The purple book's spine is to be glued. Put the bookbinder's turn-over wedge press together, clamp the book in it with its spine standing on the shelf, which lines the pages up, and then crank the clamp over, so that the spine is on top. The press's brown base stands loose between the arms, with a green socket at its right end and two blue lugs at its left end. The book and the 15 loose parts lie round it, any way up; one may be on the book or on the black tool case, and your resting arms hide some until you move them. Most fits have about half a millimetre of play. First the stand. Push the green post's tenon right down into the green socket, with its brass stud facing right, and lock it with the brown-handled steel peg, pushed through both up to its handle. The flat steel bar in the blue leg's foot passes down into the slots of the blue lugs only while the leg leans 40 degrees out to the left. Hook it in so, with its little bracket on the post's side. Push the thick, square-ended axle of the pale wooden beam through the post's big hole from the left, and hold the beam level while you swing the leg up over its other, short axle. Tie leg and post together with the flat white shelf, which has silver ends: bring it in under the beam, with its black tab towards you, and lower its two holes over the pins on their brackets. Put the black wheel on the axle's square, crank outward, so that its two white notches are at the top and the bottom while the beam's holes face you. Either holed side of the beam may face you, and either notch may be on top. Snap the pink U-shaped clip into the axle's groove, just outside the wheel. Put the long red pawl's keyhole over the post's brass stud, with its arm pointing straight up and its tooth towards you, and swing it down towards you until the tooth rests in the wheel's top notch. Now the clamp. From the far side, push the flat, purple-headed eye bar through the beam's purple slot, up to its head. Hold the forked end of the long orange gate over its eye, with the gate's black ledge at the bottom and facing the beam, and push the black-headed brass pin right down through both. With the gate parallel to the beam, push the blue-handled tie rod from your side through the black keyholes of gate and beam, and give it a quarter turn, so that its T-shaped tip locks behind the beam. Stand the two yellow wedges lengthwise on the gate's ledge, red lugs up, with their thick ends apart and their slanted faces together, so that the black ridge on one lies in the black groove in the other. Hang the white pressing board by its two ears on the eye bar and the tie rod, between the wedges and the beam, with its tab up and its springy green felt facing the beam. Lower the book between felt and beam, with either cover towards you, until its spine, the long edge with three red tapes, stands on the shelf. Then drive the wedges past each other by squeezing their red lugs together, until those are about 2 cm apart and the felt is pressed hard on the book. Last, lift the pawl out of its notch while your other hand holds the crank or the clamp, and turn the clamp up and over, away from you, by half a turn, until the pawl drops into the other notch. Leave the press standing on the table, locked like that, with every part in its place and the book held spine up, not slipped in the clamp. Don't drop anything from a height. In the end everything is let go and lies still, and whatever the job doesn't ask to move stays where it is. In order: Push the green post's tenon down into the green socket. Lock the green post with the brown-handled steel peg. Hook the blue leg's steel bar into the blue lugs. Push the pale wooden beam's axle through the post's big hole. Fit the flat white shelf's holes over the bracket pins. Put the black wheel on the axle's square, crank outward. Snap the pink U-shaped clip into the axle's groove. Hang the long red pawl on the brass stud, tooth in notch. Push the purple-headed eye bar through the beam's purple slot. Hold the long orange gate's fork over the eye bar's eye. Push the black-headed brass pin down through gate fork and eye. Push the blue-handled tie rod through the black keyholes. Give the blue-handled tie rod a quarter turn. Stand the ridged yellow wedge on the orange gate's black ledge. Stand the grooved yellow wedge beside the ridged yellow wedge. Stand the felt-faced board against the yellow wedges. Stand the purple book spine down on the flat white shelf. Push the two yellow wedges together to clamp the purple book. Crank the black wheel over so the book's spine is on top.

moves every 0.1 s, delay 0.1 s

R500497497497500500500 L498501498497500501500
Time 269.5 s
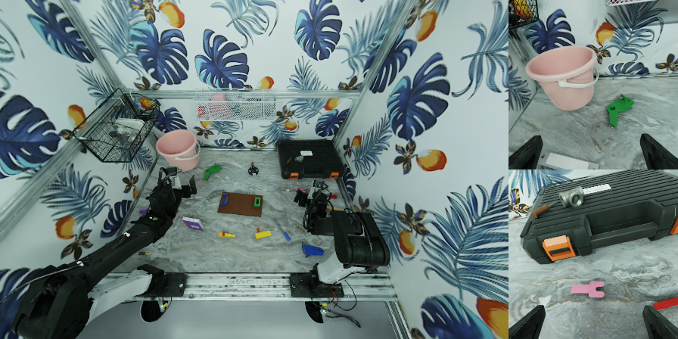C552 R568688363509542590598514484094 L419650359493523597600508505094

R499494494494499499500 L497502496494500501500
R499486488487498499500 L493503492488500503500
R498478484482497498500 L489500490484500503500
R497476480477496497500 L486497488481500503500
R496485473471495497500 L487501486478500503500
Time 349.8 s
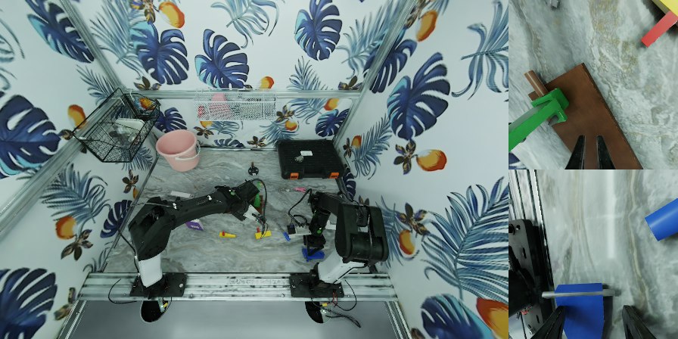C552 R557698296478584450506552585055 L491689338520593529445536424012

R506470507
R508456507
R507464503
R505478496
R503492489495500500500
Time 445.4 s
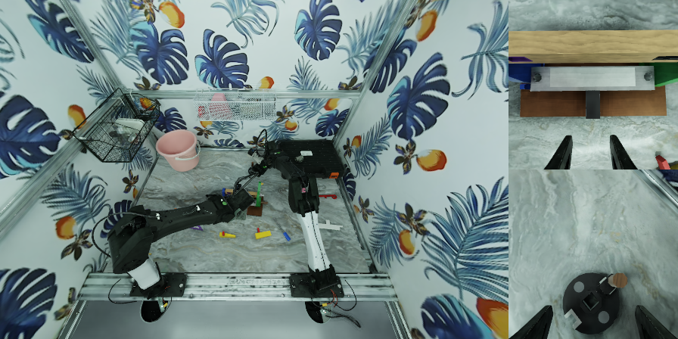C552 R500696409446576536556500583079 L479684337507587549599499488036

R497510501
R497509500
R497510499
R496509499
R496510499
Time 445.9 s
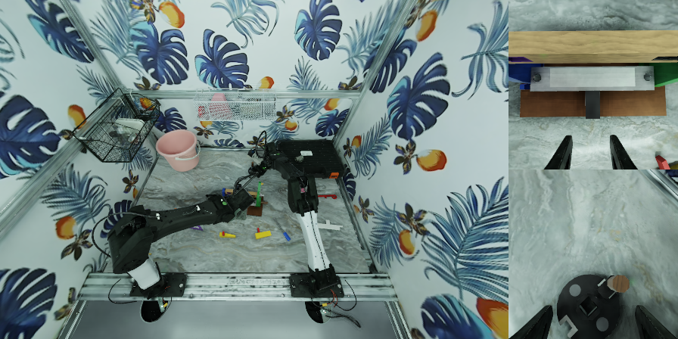C552 R500698410446576537556500583079 L479684337507587549599499488036

R496509498
R496509498
R496506497
R496505497
R496503497
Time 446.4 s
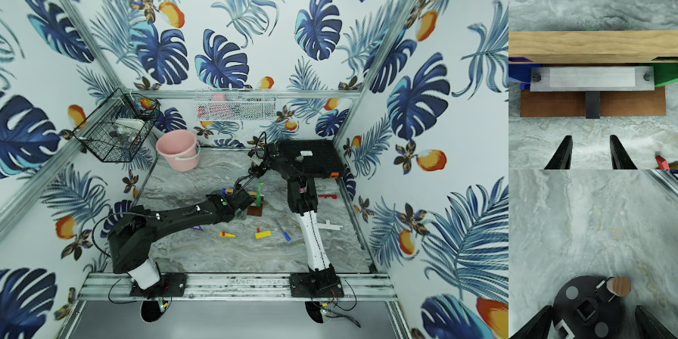C552 R500700410446576537556500583079 L479684337507587549599499488036

R496503497
R497503497
R497503497
R499503498
R500503498
R501503499
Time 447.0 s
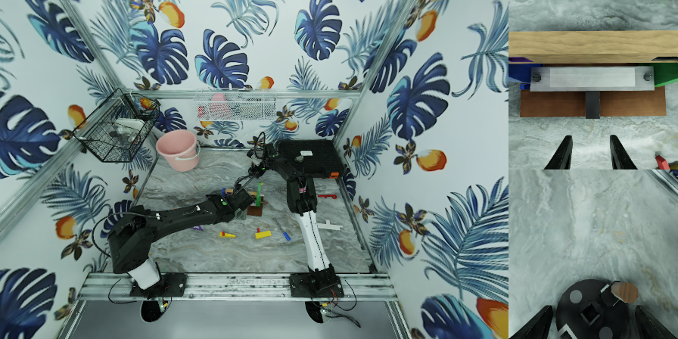C552 R499700410446576536556500583079 L479684337507587549599499488036

R501503499
R501503499
R501502499
R501502499
R501502499
R501502499
R501502499
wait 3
R501500500500500500460
R501500500500500500460
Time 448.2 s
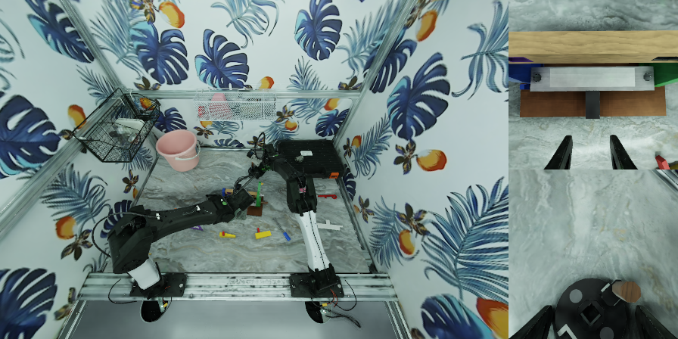C552 R499701409446576536556500583064 L479684337507587549599499488036

R501499500500500500460
R501500500500500500460
R500499500500500500460
R500500499
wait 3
R500493499 L492498505
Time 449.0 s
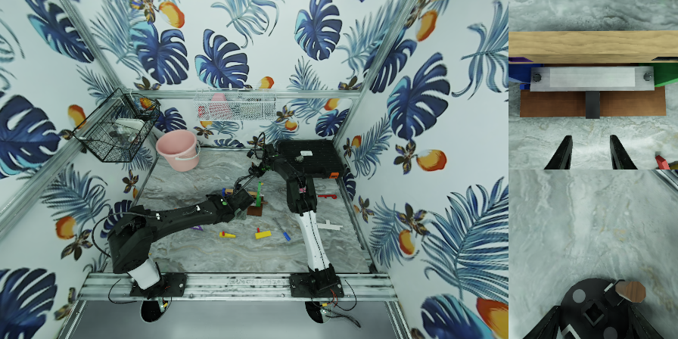C552 R499701409446576536556500583064 L479684337507587549599499488036

R500487499 L485497510
R501478499499501501490 L474494516500500500493
R502470499 L464495522499500501493
R502464499499502502490 L461499520498501502500
R505461497498507505490 L461503518498503503500
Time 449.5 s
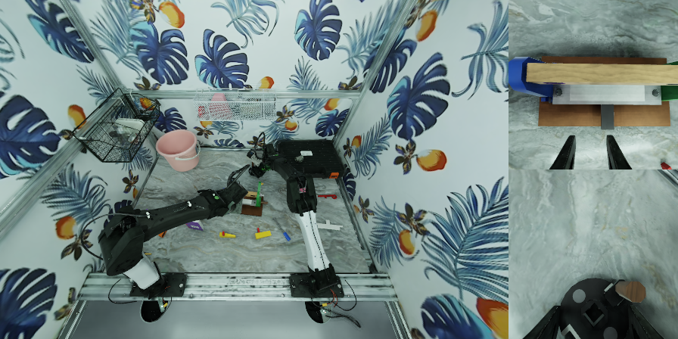C552 R499700408447578534556503583064 L471679344508586551600497491030

R507458497497511509490 L462504516497504503500
R506458498498510509490 L472506510497504503500
R508457500498513512490 L481512509497504502495
R508458500498515515490 L488520508497504502495
R509459496496518517490 L492521504497503502500
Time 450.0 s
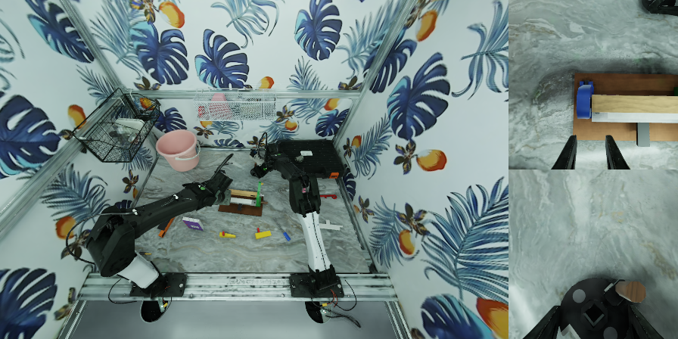C552 R503699403447578532567516573064 L461677351508585551599498489026

R508455498497519518490 L493520502497502502500
R507452501498520519490 L495519498496502502500
R506451502498520520490 L496520497496501502500
R507452502498520520490 L495520496495501502500
R507454501497520520490 L494520496495500503500
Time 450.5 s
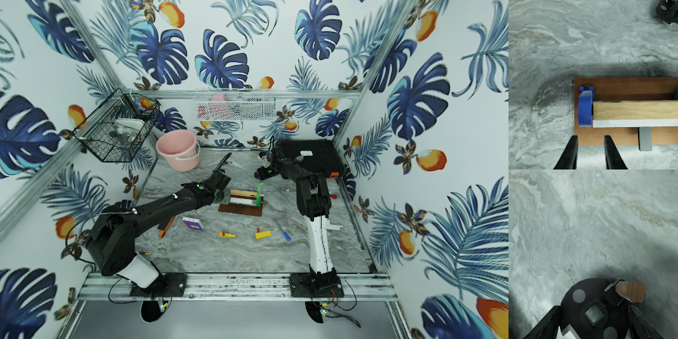C552 R508696397444575535579536550064 L461678352509585552599497488026

R508456501497520520490 L495518497496500503500
R508456500496519520490 L497512498497500502500
R508456501496519521490 L498505499
R508455500496519521490
R508456500496519521490
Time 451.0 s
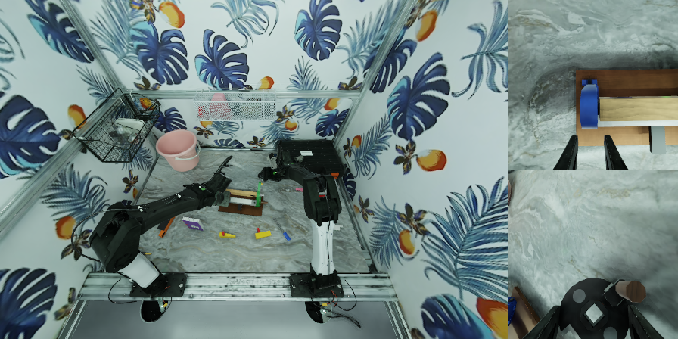C552 R514693391440570539580557521064 L459682351507587549599499488025

R508456499496518520490
R508457500496517520490
R509457499496517520490
R510458499496517520490
R510459498496517520490
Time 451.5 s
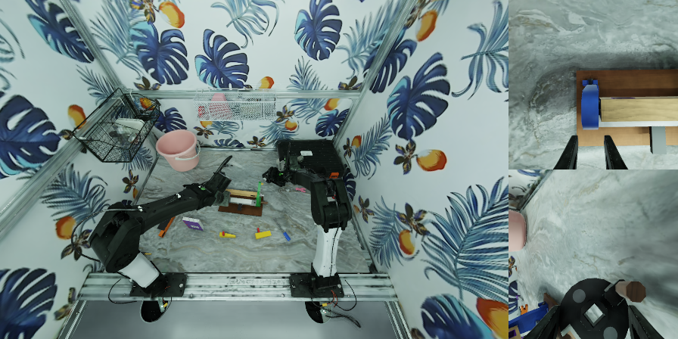C552 R519690385437565543569572491064 L459682351507587549599499488025

R510459498496517520490
R510459498495516521490
R510459498495516521490
R511460498495515521490
R510461497495515520490
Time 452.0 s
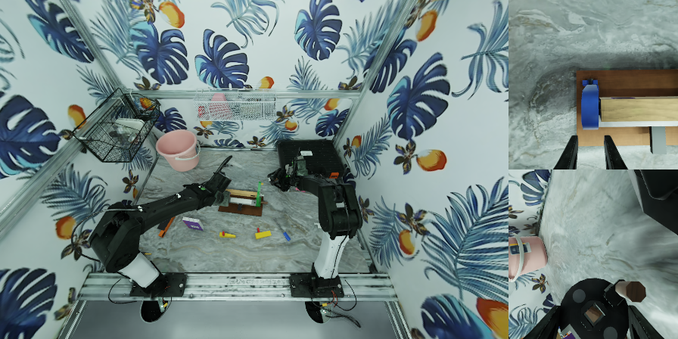C552 R524687380435559547547581464064 L459682351507587549599499488025

R510461496494515520490
R511461496494514520490
R511462495494514521490
R512463495494514521490
R511464494494513520490
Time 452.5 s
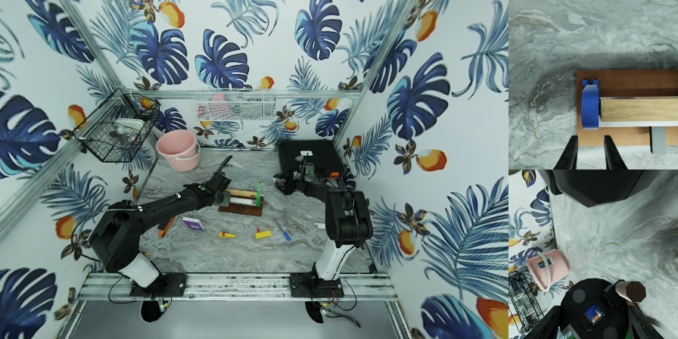C552 R529683374433554551519579442064 L459682351507587549599499488025

R508466492495512519490
R504467490496511518490
R493474482498509515490
R484479477500507512490
R485480485504504508490
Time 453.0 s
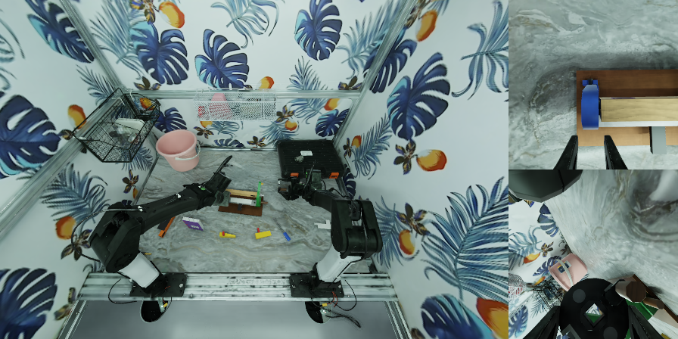C552 R530682364431549553495570429064 L459682351507587549599499488025

R481481487507502505490
R481482490510502502490
R479485487510502501490
R484482495510502501490
R488480501511502501490
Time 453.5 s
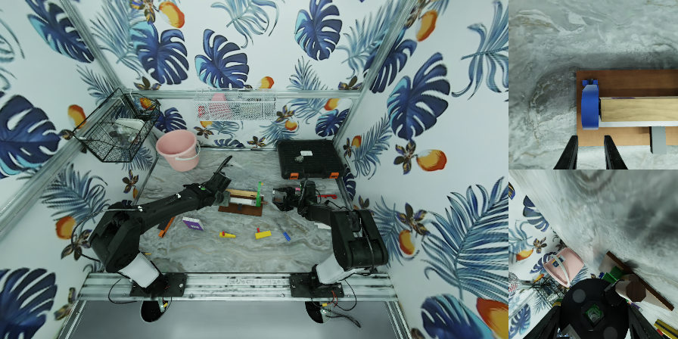C552 R522686353429548551492567426064 L459682351507587549599499488025

R490479503511502500490
R488480501511502500490
R488481501510501500490
R492480504510502501490
R493479508510502501490
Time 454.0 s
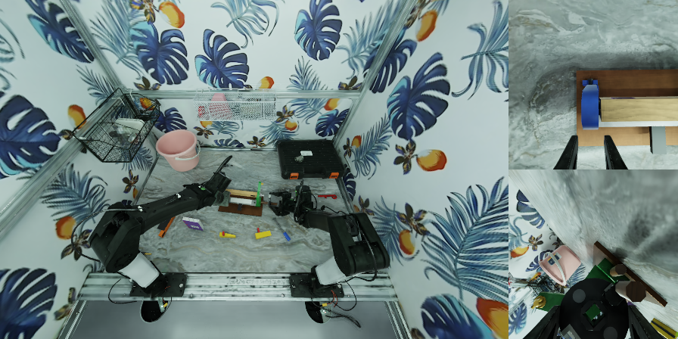C552 R518687349430548552492568427064 L459682351507587549599499488025

R492478510510502501490
R490477512510501501490
R489478512509501501490
R490479512509501501490
R493480512509501501490
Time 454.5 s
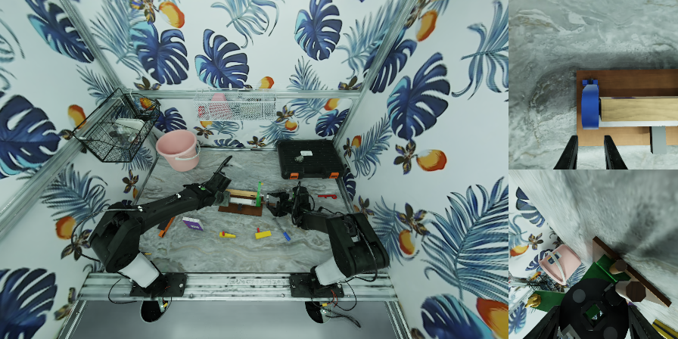C552 R515686349430548553492569428064 L459682351507587548599499488025

R496480512509501501490
R497481512508501501490
R497482511508501501490
R497482511508500501490
R497483510507500500490
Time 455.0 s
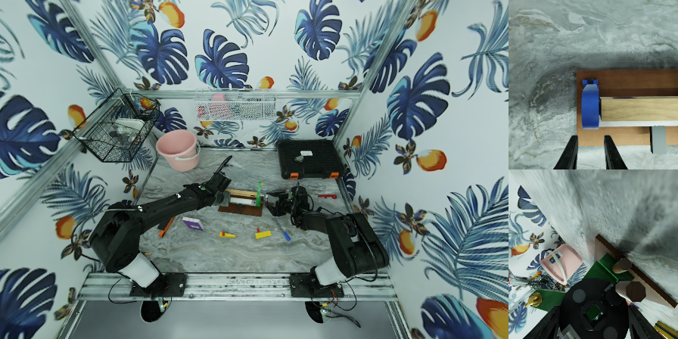C552 R515685350430546555491570429064 L459682351507587548599499488025

R498485508506500500490
R498487506505500500490
R499491503504500500490
R500495502
hold
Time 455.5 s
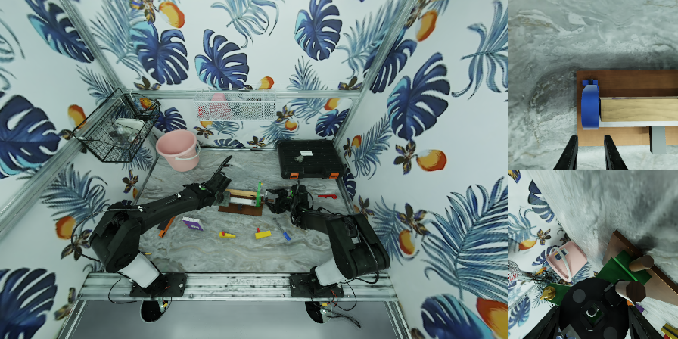C552 R514682352430543558490574433064 L459682351507587549599499488025

hold
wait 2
L500504502
L501508505
L501508505
L501511506
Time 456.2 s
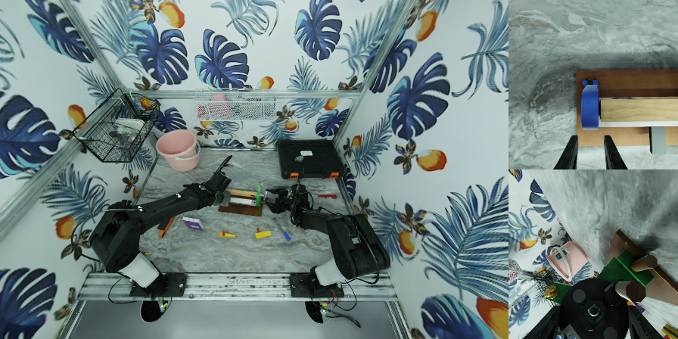C552 R514682352430543558491574433064 L460682351507587549599499488025

L501514507
L501517507
L500516506
L501515506
L501515506
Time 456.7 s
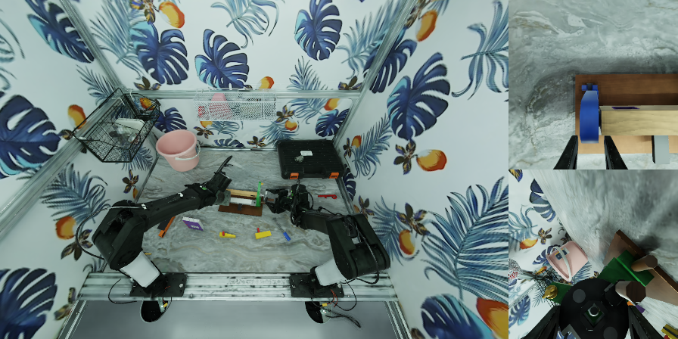C552 R514681352430543558491574434064 L460684353507587549599499488025

L501515505
L500513503
L500511502
L500510502
L500510501
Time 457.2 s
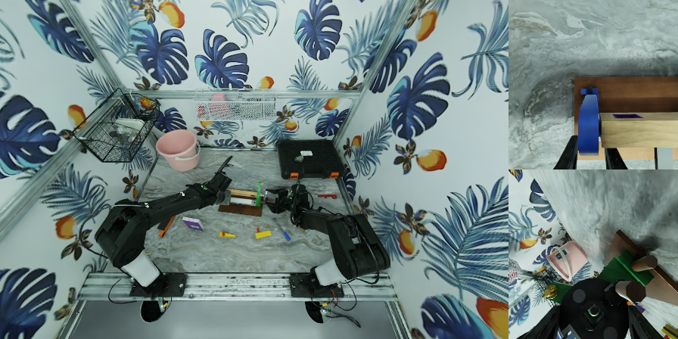C552 R514681352430543558491574434064 L460685354507586550599499488025

L499511501
L499510500499501500491
L500507499499501500491
L500505498499501500495
L499505497
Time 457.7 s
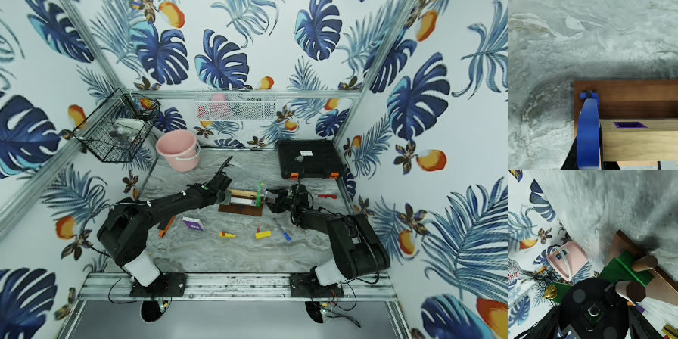C552 R514681352430543558491574434064 L460687355508586550599498488017

L498505496
L498504497
L499502498499500501494
L500500500500500500494
hold
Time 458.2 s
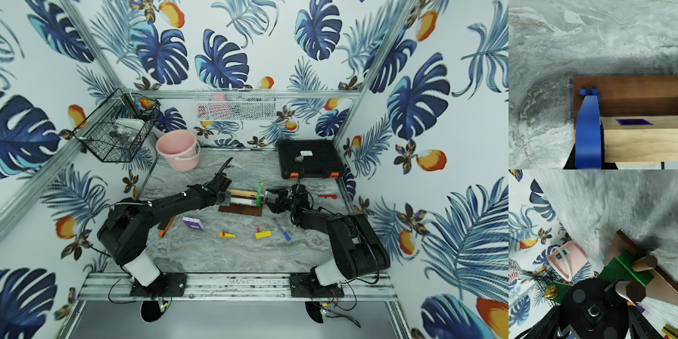C552 R514681352430543558491574434064 L460688354508587549599499487013

hold
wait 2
L500499500500500500495
L500499500500500500495
L500500500500500500495
hold
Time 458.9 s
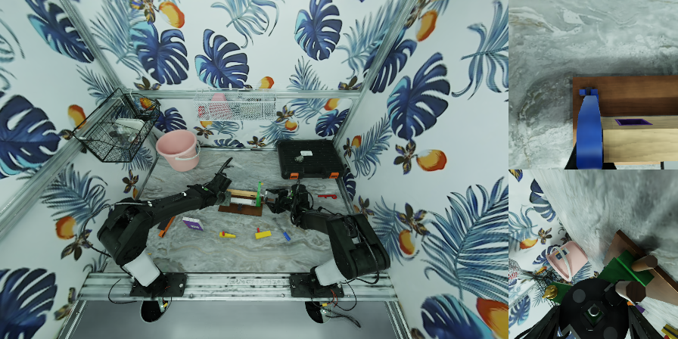C552 R514681352430543558491574434064 L460688354508587549599499487013

hold
L500499500500500500488
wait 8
R499500500
R497499500
R496500500
R495500500
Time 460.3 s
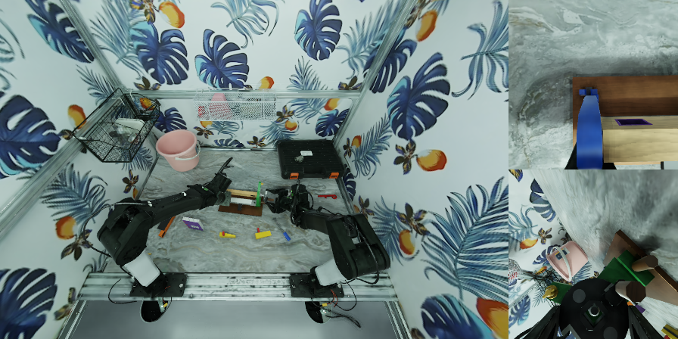C552 R514681352430543558491574434064 L460688354508587549599499487013

R496500500
R498501501
hold
hold
hold
hold
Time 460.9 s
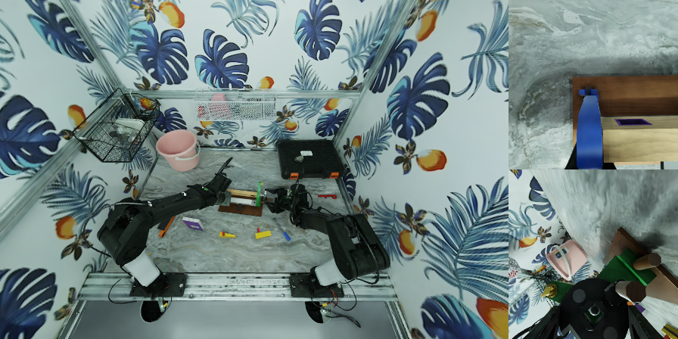C552 R513681352430543557491574434064 L460688354508587549599499487013

R498501501
R498501501
R498501501
R498501501
R498501501
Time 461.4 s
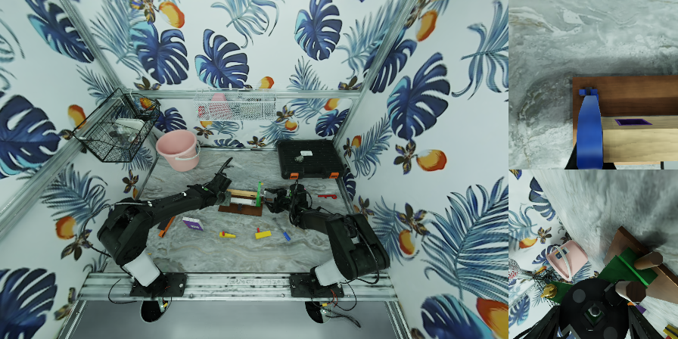C552 R513681352431543558491574434064 L460688354508587549599499487013

R497501501
R497502501
R496502501
R496501501
R497501501
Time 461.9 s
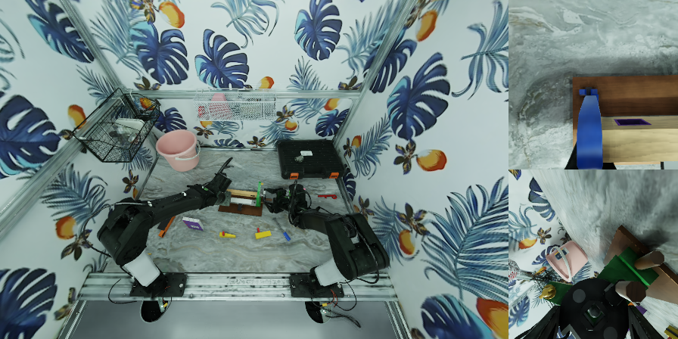C552 R512681352431543558491574433064 L460688354508587549599499487013

R498501501
hold
hold
hold
hold
hold
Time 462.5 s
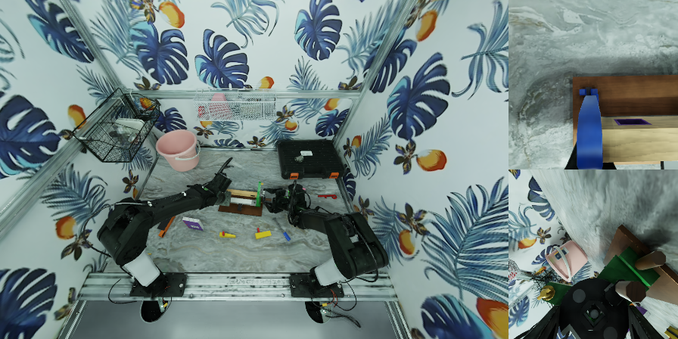C552 R511681353431543558491574433064 L460688354508587549599499487013

hold
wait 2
R497499500
R494499500 L501500500
R493500500
R493500501 L502500500
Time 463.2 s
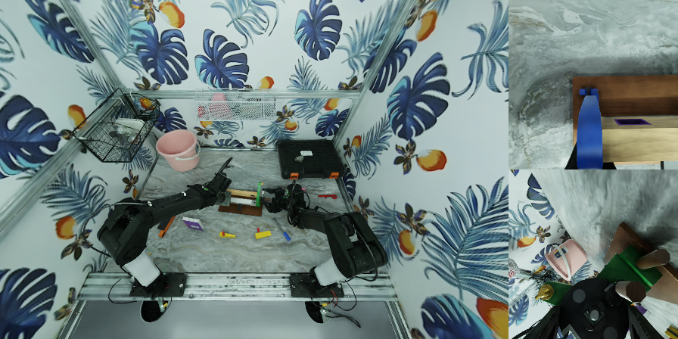C552 R510681353430543557491574434064 L460688354508587549599499487013

R494500502 L503500500
R493500501 L503500500
R494500502 L504500500
R497500501 L504500500
R498500501 L503500500
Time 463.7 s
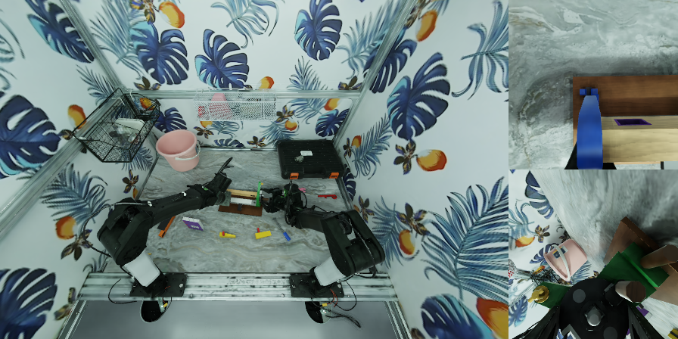C552 R508681353431543558491574434064 L460688354507587549599499487013

R498499500 L503500500
L503500500
L503500501
L502501501
L502500501
L502500500
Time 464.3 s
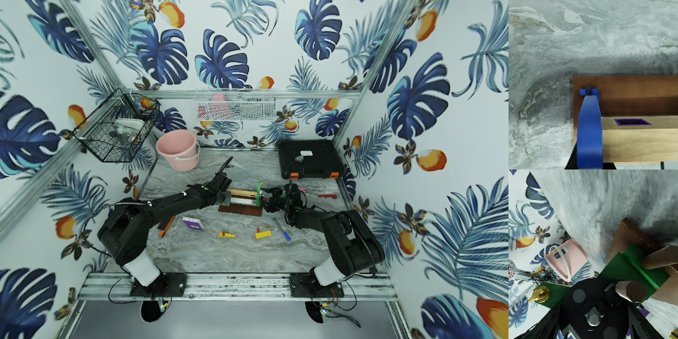C552 R508681353431543558490574433064 L460688354507587548599499487013

L502500500
L502500501
R498500499 L502500501
R498500499 L502501500
R498500499 L502500500
R499500500500500500519 L502500501
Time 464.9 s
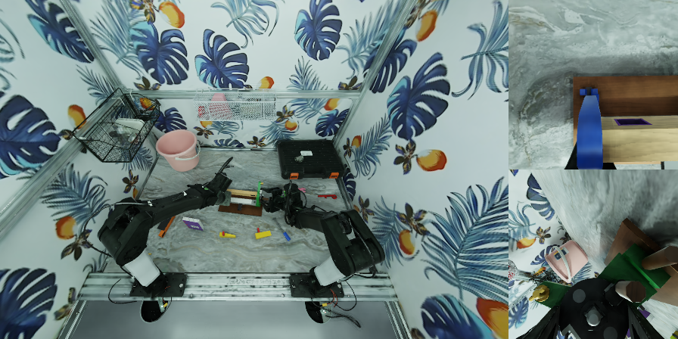C552 R508681354431543558490574434064 L460688354507587549599499488013

R500500500500500500519 L502500501
R500500500500500500517
R506502502
R508504502
R508505501
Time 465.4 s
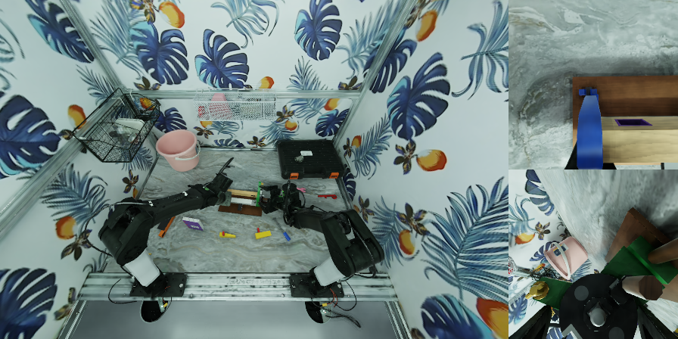C552 R505680353430542558491575435081 L460688354506587549599500488013

R509505501
R509505501
R508505501
R507505500
R505505499
R503505498
R502505498
R502505498
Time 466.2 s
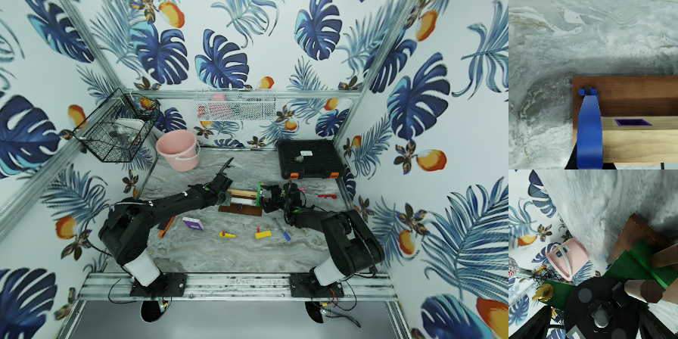C552 R507680354431542559490575435081 L460688354506587549599500488013

R501504497
R501504497
R500503498
hold
hold
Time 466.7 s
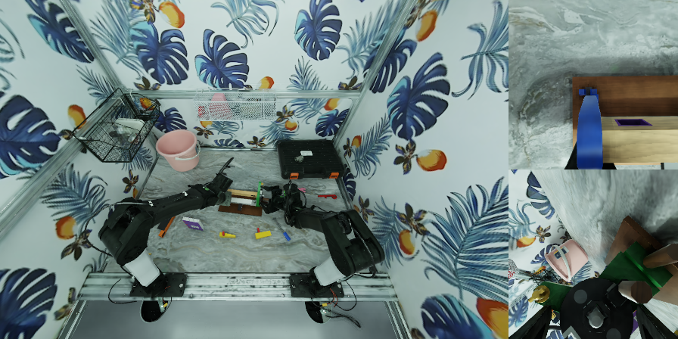C552 R507681353431543558490574434081 L460688354506587549599500488013

hold
R502499498
R505497496
R507495494
R509491494
R512483491503499501500
R516480487504499501500
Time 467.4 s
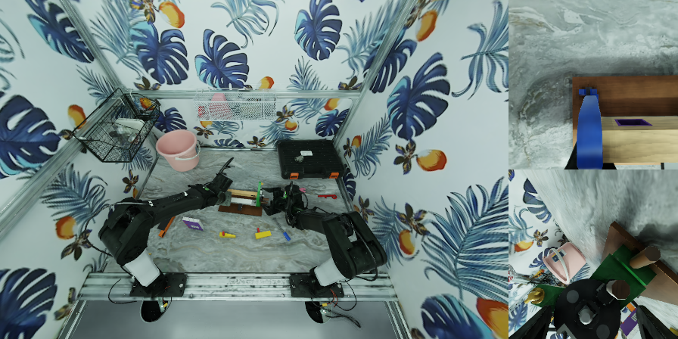C552 R510682351432545558490572432081 L460688354506587549599500488013

R521483490500501498500
R523489496496504495500
R523497505490507491492
R524500513487509489492
R527500519485511487490
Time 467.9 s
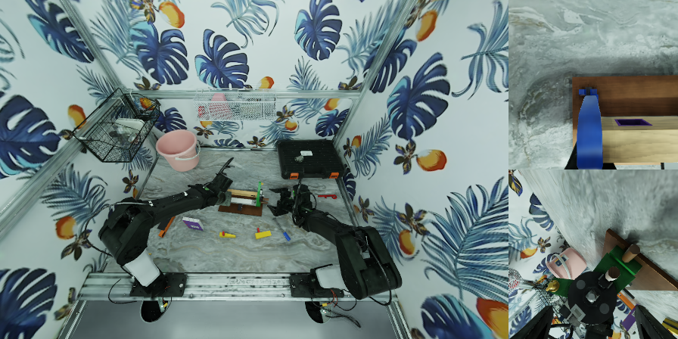C552 R518679350438553558489567427074 L460688354506587549599500488013

R530504519484512486494
R531511516481513484492
R532515513479513483494
R533514512479512483492
R534512512480512482494
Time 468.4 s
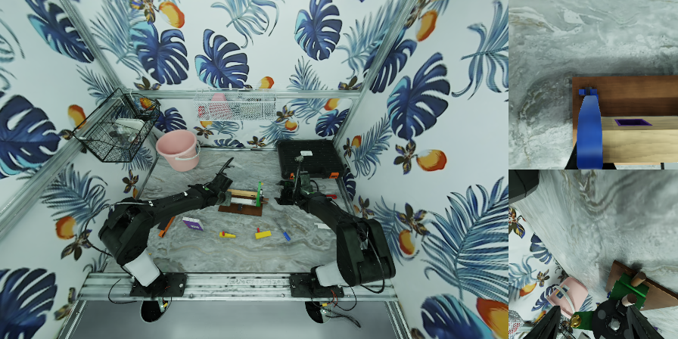C552 R528680359456573553486553416061 L460688354506587549599500488013

R535512511479511482492
R535512510479510481494
R536512509479510481491
R537511507478509480494
R537510506478508480492
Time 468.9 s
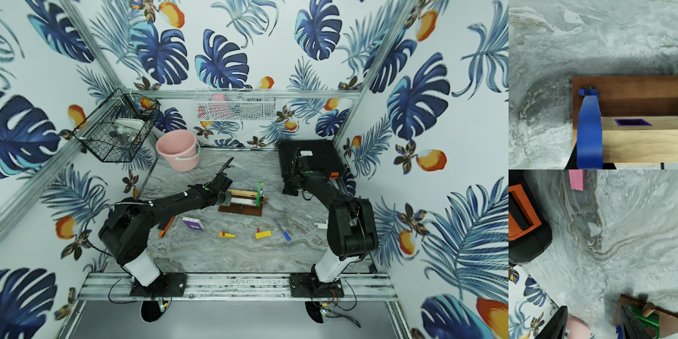C552 R539684368478590539483535408048 L460688354506587549599500488013

R537509505477508480494
R537509502477507480492
R535508499478506481494
R528506493482504485500
R525504491483503486495
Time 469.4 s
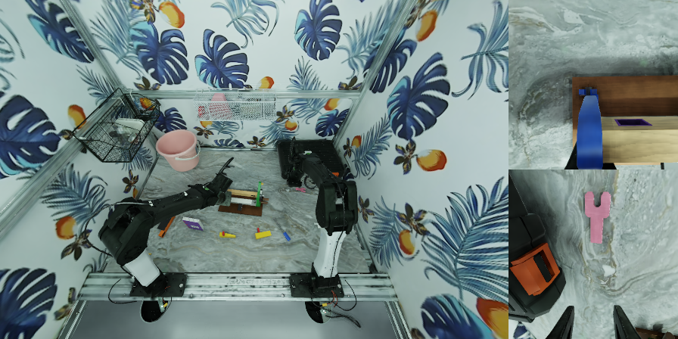C552 R549687375498598520480519404038 L460688354506587549599500488013

R523502491485503487500
R521501495486502488500
R519501493488502490500
R518501491489502491500
R517500491489502491500
